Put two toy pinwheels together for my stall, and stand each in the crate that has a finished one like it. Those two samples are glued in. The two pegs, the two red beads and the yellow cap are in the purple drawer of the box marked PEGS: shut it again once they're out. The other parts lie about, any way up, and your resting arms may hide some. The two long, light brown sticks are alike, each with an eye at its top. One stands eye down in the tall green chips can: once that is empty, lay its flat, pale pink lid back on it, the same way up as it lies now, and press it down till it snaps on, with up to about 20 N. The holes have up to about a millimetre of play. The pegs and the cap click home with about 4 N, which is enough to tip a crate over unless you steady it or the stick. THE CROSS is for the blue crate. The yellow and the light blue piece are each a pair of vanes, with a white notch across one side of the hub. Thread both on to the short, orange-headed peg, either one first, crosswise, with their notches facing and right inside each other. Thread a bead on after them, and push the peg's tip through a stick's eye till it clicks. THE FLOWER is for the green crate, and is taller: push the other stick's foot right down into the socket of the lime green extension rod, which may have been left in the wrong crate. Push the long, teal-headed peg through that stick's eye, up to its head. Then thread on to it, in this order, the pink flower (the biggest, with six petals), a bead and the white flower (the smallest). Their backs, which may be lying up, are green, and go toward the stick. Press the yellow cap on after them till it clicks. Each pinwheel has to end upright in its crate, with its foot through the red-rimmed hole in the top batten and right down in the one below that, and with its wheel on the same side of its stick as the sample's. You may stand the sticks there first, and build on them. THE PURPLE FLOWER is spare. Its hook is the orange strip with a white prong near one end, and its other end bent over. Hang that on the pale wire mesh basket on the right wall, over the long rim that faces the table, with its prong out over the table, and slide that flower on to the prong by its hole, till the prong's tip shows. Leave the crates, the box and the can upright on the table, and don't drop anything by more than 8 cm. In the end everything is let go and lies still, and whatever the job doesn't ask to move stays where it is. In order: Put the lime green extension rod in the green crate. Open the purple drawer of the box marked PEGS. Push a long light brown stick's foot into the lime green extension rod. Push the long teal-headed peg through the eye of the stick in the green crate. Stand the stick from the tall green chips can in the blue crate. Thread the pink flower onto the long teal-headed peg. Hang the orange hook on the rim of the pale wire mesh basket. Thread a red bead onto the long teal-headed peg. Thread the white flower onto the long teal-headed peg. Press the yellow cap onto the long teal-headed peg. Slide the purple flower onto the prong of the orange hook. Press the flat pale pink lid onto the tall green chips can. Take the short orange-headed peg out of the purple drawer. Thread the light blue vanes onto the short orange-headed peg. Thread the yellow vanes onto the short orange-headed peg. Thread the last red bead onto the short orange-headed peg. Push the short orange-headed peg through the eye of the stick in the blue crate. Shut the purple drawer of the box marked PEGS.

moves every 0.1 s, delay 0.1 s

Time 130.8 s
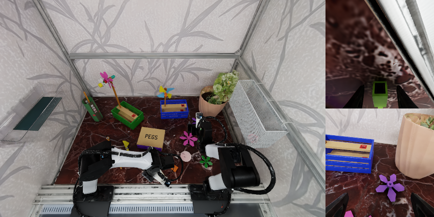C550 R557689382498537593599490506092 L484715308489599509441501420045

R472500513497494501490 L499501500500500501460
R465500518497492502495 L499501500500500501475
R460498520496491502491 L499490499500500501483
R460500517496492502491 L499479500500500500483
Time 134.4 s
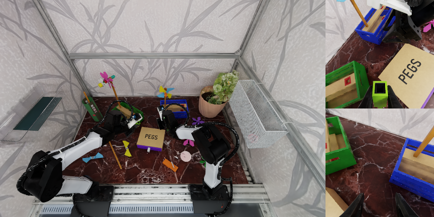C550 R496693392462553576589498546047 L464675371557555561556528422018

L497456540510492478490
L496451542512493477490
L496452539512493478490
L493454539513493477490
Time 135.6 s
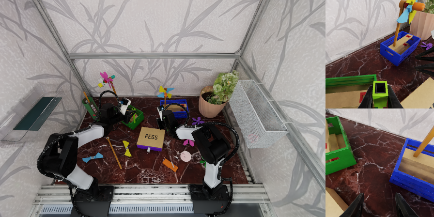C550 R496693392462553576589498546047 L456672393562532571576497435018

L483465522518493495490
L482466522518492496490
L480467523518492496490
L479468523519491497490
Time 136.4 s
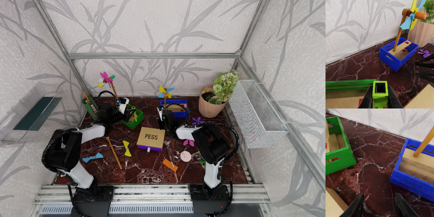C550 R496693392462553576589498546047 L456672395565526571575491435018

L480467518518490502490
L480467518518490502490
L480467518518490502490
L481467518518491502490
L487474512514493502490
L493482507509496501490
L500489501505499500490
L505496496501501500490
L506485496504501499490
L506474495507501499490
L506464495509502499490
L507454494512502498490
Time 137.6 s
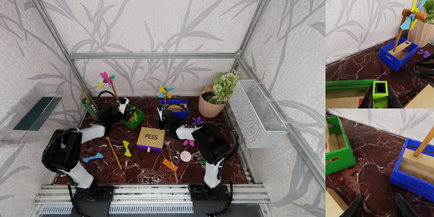C550 R496693392462553576589498546047 L456671395565526571575491435018

L501456501513499499490
L496461507513497499490
L493467510512497500490
L493473510511497499490
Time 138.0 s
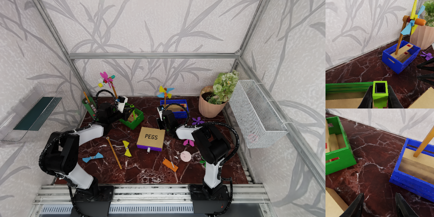C550 R496693392462553576589498546047 L453667396561524575578495438018

L496475509511499499490
L499478508510500499490
L503481506509501498490
L503483506508501498490
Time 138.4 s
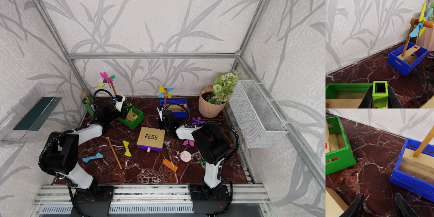C550 R496693392462553576589498546047 L450666399558522578581499441018

L503483506508501498490
L501483506508501499490
L501484506508500499490
L503483504508501498490
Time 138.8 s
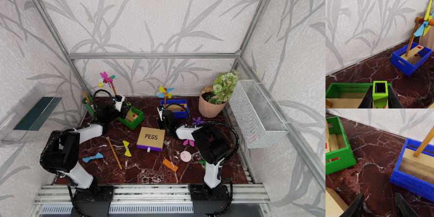C550 R496693392462553576589498546047 L448667400556522580582500443018

L506482503508502498490
L507482502507503498490
L507483501506503498490
L507483500506503498490
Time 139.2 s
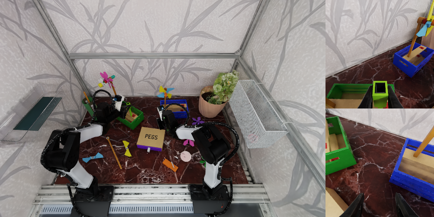C550 R496693392462553576589498546047 L448667401555521581582501443018

L508483500506503498490
L507484500505503498490
L507487500504503498490
L507490499503502498490
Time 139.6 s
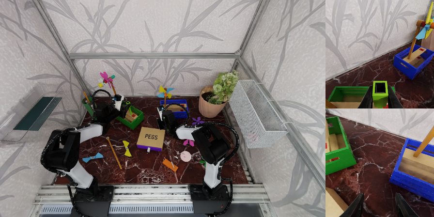C550 R496693392462553576589498546047 L448664402556517581582503443018

L505494498
L503498498
L502500498
L501500498
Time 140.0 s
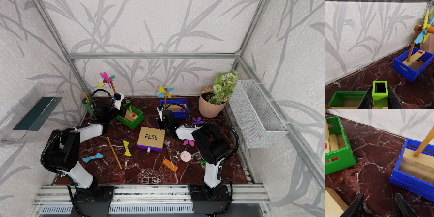C550 R496693392462553576589498546047 L448663402557515581582503442018

L501500499
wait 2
L503503499498501501490
L505504500497501501490
L507506501496501501490
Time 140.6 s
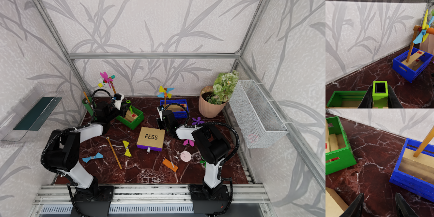C550 R496693392462553576589498546047 L449663401557515581581502442018

L506506501496501501490
L503509502496500501490
L500514502496499501490
L499514502496499501490
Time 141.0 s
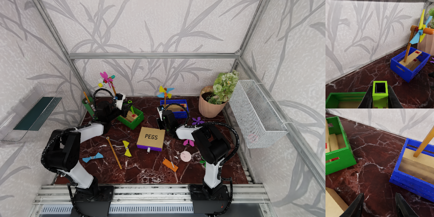C550 R496693392462553576589498546047 L451663401559516579580502440018

L499514502497499501490
L499514502497499501490
L498513502497499501490
L498512502497499501490
L498512502497499501490
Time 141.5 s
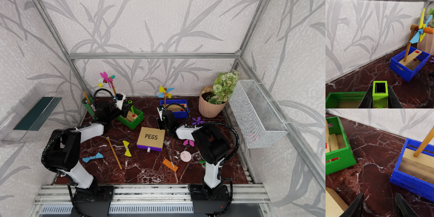C550 R496693392462553576589498546047 L451663401559516579580502440018

L498511502
L498508501
L498504501
L499502500
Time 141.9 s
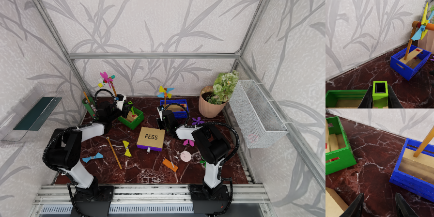C550 R496693392462553576589498546047 L451666402558518579580501441018

L499502500
hold
L499502500
hold
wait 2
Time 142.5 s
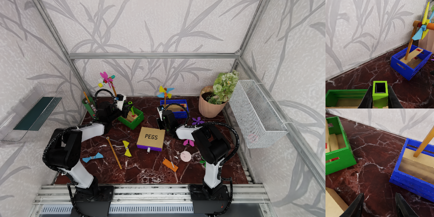C550 R496693392462553576589498546047 L451666402558519579581501441018

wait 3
L500501499
L500502499501499499490
L500503499
L500504499
L500501501
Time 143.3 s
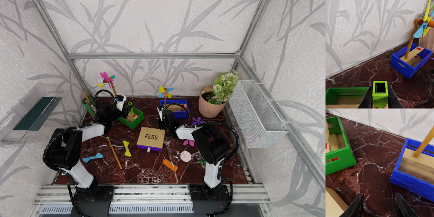C550 R496693392462553576589498546047 L451668401557520579581500441018

L500499501502500499490
L500504501
L500510501
L501515500
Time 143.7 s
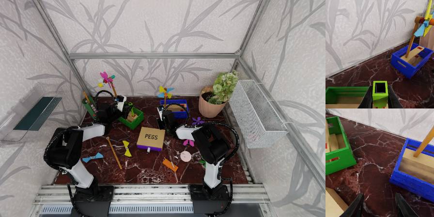C550 R496693392462553576589498546047 L451669402557519580581501442018

L501517499
L500517499
L500516499
L500517499
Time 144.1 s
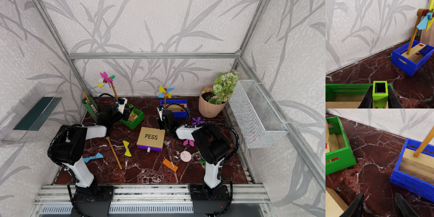C550 R496693392462553576589498546047 L451676402557519580581500441018

L500516499
L500515499
L500513499
L500510499
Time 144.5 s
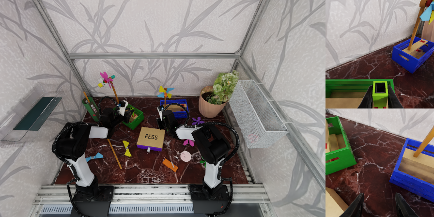C550 R496693392462553576589498546047 L451681402557519580581500441018

L500506499
L500505499
L500505499
L500507499
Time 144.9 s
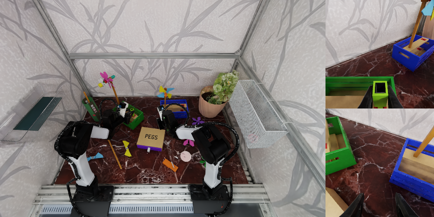C550 R496693392462553576589498546047 L451684402557519580581500441018

L500508499
L500505499
hold
hold
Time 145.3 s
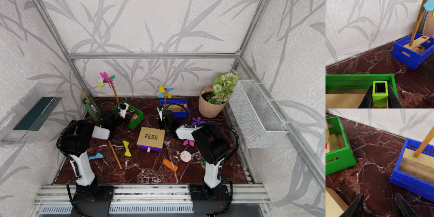C550 R496693392462553576589498546047 L451686402557519580581500441018

hold
hold
hold
hold
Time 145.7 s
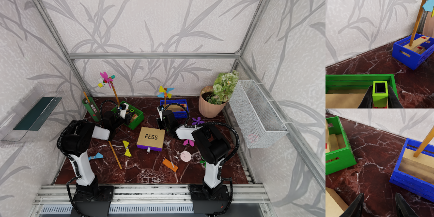C550 R496693392462553576589498546047 L451686402557518580581501441018

hold
R493500487496505502500 L501500500499500500518
R486500473492510503500 L500500500499500500518
R485501469491512503500 L500500500499500500516
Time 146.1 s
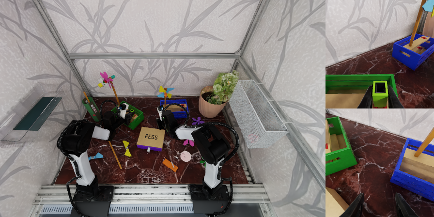C550 R493694390462554575589500545047 L451686402557518580581501441034

R490499465491516501500 L493498491
R496494467492521499500 L488496482
R500492471494523498500 L486493478
R497494468493521498495 L485483480500497499500
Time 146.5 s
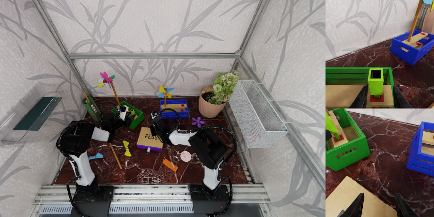C550 R484695377469560574593503536046 L449689396558522579581498441035

R500498467491520498495 L485480482498494499500
R501502464489520498500 L486485480494492498500
R506501474492516498500 L488491487494493499500
R508505472490515498500 L491498491491491499500
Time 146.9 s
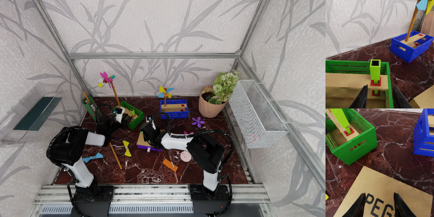C550 R477694366477566572597507525042 L446684390554523581584496445035

R509510468488515497500 L493504493489489499500
R505511461486516497500 L494506491486487499500
R506509470489512497500 L496502492490490499500
R511514468488514495500 L495502492490489500500
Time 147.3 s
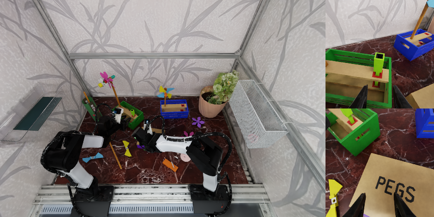C550 R473694356480572566598513516042 L445685388547531583588490454035

R517516465487515494500 L493505491489487500500
R515515461486516494500 L494506489487486500500
R516522458486517493500 L491508486485484500500
R520530461486519492500 L487510483483482501500
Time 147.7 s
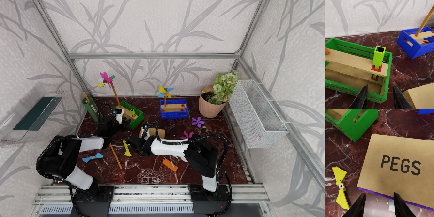C550 R472697345487580559599514503042 L445687386538540583592485465035

R524530472488517491500 L487508486486485501500
R524521483492512492500 L484509484484484501500
R520509492495508494500 L481511481482483500500
R515502497498505495500 L478511477480481500500
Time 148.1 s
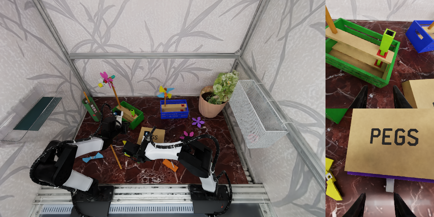C550 R474704339496585552599511491042 L441692380526554580596481481035

R514502497498504495500 L477509475480481500500
R513501498499503495500 L476509472479481499500
R513501498499502495500 L475511469478481499500
R511501499499501495500 L474511466477481498500
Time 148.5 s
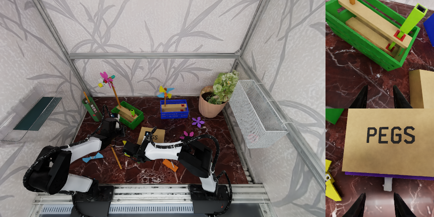C550 R475704338497586552599510489042 L436696372515570570598478501035

R509500500500501496500 L474511464477481498500
R506500500 L474509462477480498500
R503499501 L472508461477480499500
R501499502 L472507460478480499500
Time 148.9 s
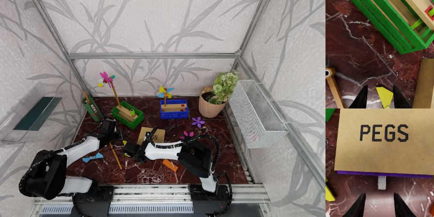C550 R477704338500586551599507488042 L430701362507584555595478522035

R500498502 L474505462480481500500
R500498502 L478503467484484500500
R500499502 L482503474488487501500
R500499502 L485503480491489501500
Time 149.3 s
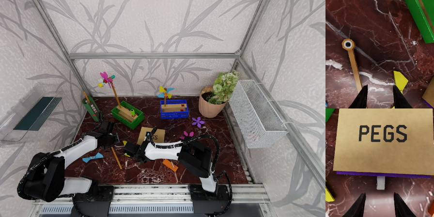C550 R478704338501586551599507488042 L425704353501592540590483539035

L487504484493491502500
L488504486493493502500
L488505486494494502500
L487506486493494502500
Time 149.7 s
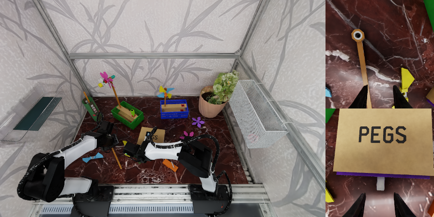C550 R478704338501586552599506488042 L424705351499593536588483545035

L488508485493494502500
L489509485493495503500
L490509485493496503500
L491506487494496503500
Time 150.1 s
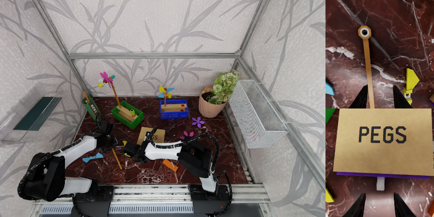C550 R478704338501586552599506488042 L422707349498594533586485549035

L491503489495497503500
L491502490496497502500
L491502490496498503500
L492502491496498503500
